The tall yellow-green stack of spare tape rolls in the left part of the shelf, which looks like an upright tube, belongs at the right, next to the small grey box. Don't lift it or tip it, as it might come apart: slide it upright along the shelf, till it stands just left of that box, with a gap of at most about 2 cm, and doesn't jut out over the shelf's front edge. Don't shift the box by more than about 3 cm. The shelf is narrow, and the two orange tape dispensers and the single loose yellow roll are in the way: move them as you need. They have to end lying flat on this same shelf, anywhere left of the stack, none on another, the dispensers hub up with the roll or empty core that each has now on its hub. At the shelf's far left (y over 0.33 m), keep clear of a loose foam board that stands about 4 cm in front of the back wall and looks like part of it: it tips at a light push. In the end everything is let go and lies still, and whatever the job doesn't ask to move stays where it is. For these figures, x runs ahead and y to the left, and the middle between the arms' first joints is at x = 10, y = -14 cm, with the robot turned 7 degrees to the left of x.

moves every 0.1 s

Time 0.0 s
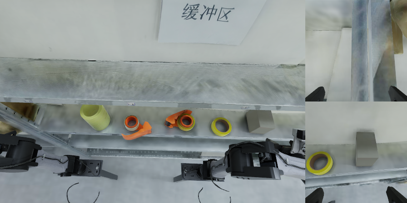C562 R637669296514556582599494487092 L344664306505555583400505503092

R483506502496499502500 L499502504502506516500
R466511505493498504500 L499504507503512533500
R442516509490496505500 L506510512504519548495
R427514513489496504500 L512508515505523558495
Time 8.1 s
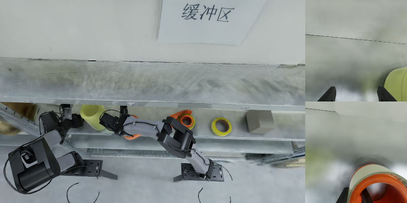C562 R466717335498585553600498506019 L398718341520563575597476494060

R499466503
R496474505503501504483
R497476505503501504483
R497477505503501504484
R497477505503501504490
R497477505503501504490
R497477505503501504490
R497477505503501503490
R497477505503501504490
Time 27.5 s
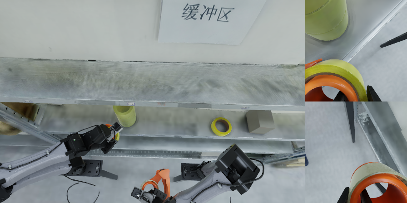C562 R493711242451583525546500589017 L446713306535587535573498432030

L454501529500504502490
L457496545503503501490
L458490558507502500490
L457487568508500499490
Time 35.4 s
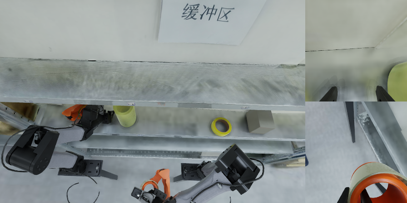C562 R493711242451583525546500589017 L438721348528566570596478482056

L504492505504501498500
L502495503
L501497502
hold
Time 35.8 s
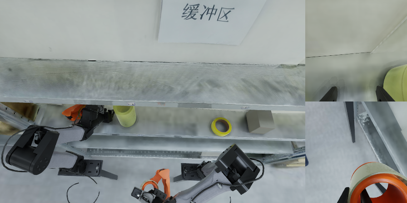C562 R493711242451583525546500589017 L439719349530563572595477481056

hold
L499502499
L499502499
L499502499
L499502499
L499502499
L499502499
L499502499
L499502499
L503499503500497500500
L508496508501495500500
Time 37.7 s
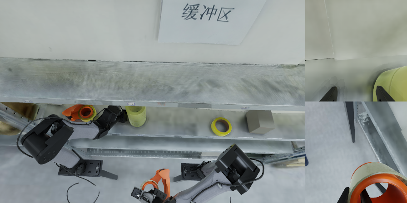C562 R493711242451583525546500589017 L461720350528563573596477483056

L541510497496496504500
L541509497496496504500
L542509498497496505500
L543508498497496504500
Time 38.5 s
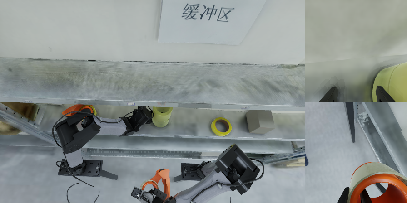C562 R493711242451583525546500589017 L496720348528564572596478482056

L541510498498497506500
L541509498498498506500
L539508498498498506500
L537508498499498506500
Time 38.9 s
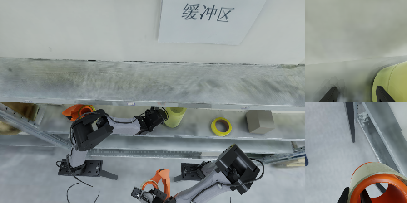C562 R493711242451583525546500589017 L513720348529564571596477482056

L531507498499498505500
L526507498499498505500
L517507498499498504500
L513506499500498504500
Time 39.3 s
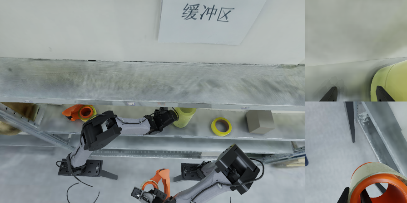C562 R493711242451583525546500589017 L524719347530563571595476481056

L505504499500500503500
L502502500500501502500
L499502501
L499502500
L499502500
L499502500
L499503500
L499502500
L499502500
L499502500
L499502500
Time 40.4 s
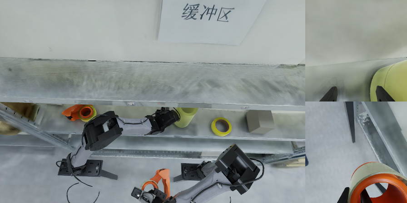C562 R493711242451583525546500589017 L525719347530563572595476481056

L499502500
L499502500
L499502500
L499502500
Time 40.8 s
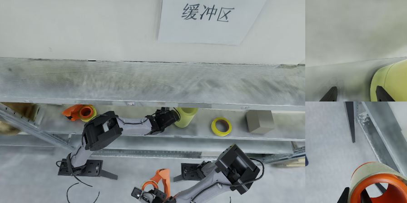C562 R493711242451583525546500589017 L525719347530563572595477480056

L487494496501498499500
L475486491502496497500
L455483472500494501500
L443473457500493503500
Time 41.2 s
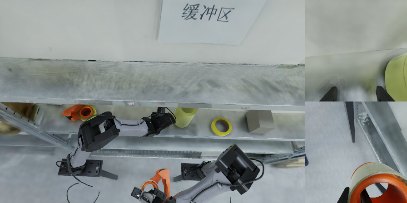C562 R493711242451583525546500589017 L516721342526566570596481481056

L437461447501491502500
L430462444501490504500
L417471450500488506500
L407479457500487508500
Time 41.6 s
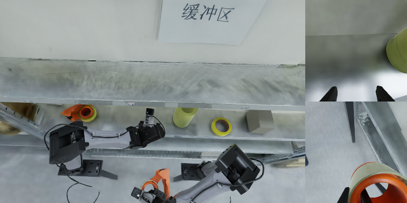C562 R493711242451583525546500589017 L499709324524568569597482484056

L398486468499487510500
L395488475499488510500
R491500507498498500490 L395494480496491512500
R482501513497495501490 L396499480494495513500
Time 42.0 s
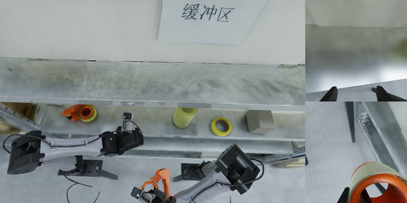C562 R492711243451583525546500589017 L472703316517571568599487490056

R468501530497497501490 L398503483493496514500
R459500541498498502490 L398507484492497515500
R451496551498500503490 L404510485491499514500
R447494554498501504490 L409513485491501513500
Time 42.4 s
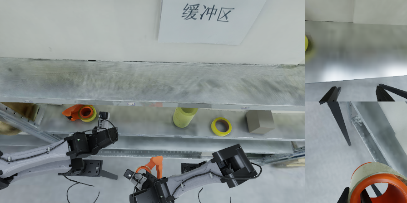C562 R483713262454584529552499585017 L445699314511575566599489495056

R446495556498502504490 L420513486492502511500
R443492556498502505490 L431513487492504509500
R444493557498503505490 L446513488494505507500
R445494558499503504490 L456514490495506506500
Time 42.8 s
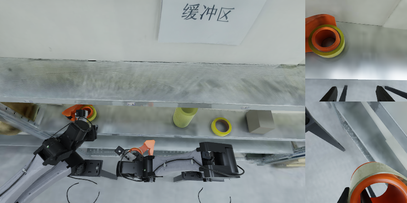C562 R471713284459585534561498579017 L422697315504575566599491504056

R452498558498504501490 L468513491496508504500
R458502557498505498490 L473510493498508503500
R460502557497506497490 L476508495499508501500
R462504557497506496490 L478507497500508500500
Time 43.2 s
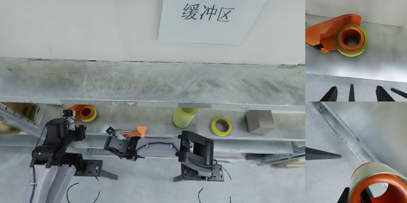C562 R458714306465586538570497572017 L408697314497576565599494512056

R462504557497506496490 L472498502504507503500
R463504557497507496490 L467490508508507505500
R464505556497508497490 L451486508510504508500
R466505555497508497490 L438481509512501512500
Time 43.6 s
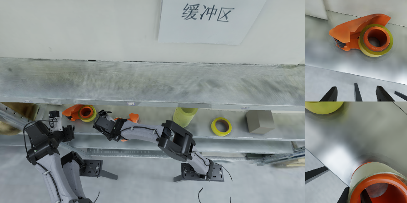C562 R446715327470586541577496563017 L392698313489577563597496522056

R471504549497508498490 L431483504512497513500
R474504544497508499490 L431486499510496513500
R480503533498506500490 L444488497508495510500
R483503527499505501490 L455489496507495508500
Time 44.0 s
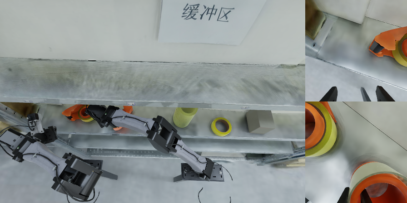C562 R436714342472585544582497557017 L372698310478574563594499534056

R488506519499505502490 L479493498505497505500
R488507516499504504490 L497499498503498501500
R491512513500504504490 L503499500
R491519511500503505490 L504499500
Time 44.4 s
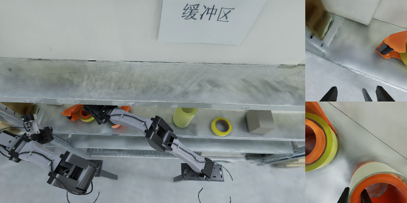C562 R433714345471585545583498556017 L369698310476574563593499536056

R493514507500502504490 L504499500
R494509504500501503490 L504499500
R495510504 L504500500
R495510504 L504500500
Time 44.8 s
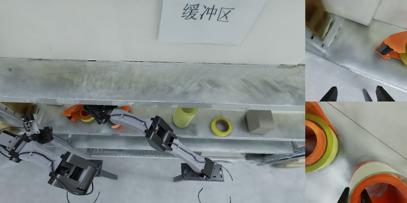C562 R433714345471584545583499556017 L369697310475573563593500536056

R495510504 L504501500
R496511504 L503503500
R495511504 L502504500
R495510504 L501502501
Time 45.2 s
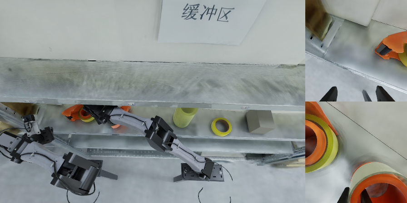C562 R433714345471584545583499556017 L369698310476573564593500536056

R496510504
R496511504
R497511504500501501527
R497511503500501501527
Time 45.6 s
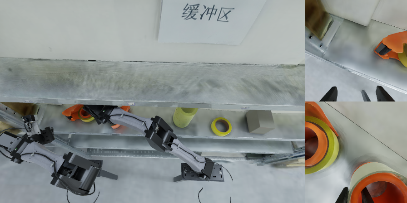C562 R432714346470584546583499556031 L370698310476573564593499537056

R498511503499501501522
R501508502
R501503501
hold
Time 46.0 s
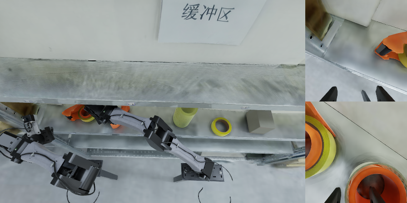C562 R432717347470584546584500555042 L369698310475572565593499537056

R499498498
R499498498
R499498498
R499498498
R499498498
R499498498
R499498498
R499498498
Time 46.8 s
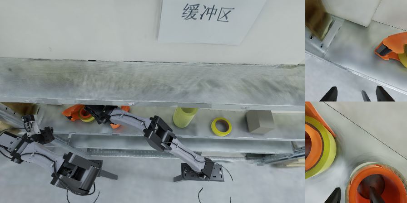C562 R432717347470584546584500555042 L369698310475572565593499537056

R500499499
hold
R502501499
R502501499
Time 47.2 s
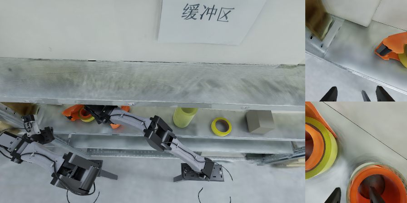C562 R431716347469584546584501555042 L369698310475572565593499537056

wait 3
R501489501503500501500
R502477502506500502500
R499467503508500504500
R495454505511500507500
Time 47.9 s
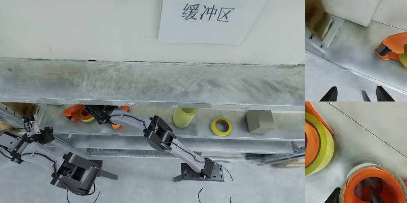C562 R433718347471584545584499555042 L369698310475572565593499537057

R491443507513500510500
R489436507515500513500
R492434504516502515500
R497437502517504517500
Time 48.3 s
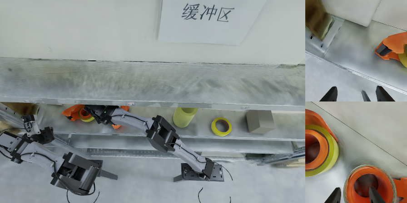C562 R433710347467580551584500554042 L369698310475572565593499537057

R509441496516507516500
R517442491515509516500
R531444483513512515500
R541446478512514514500
